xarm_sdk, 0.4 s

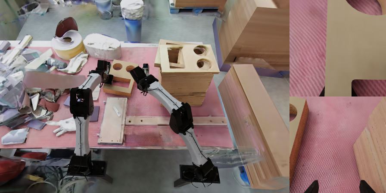R 505 -4 130, 68 -14 -72, -7 -99 12, 56. L 594 286 22, 54 -1 -84, -12 -99 -7, 24. Camera -137 -6 954, 54 2 -84, 5 -100 1
right.set_servo_cartesian([504.8, -4.1, 129.6, 170.1, -43.3, 2.8])
right.set_gripper_position(500)
left.set_servo_cartesian([594.5, 285.7, 22.4, -175.5, -32.2, -9.4])
left.set_gripper_position(216)

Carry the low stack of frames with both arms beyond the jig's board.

right.set_servo_cartesian([505.2, -1.5, 130.4, 171.4, -43.3, 2.0])
right.set_gripper_position(490)
left.set_servo_cartesian([596.2, 322.7, 33.7, -175.1, -33.4, -3.9])
left.set_gripper_position(0)
